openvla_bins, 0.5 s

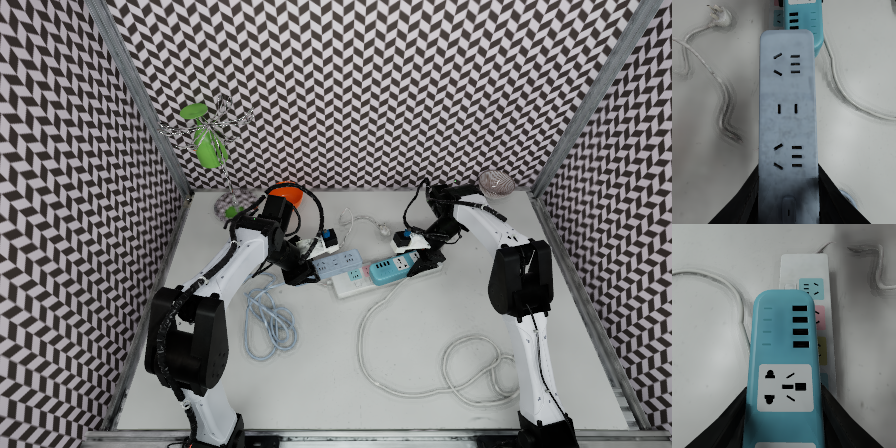R 185 106 956, -59 67 45, -33 -71 62, 56. L -56 114 876, 50 41 76, 31 73 -60, 44. Camera 883, -1 -62 -79

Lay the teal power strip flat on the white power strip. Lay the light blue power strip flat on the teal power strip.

126 136 139 128 130 129 40 128 128 128 128 128 128 0
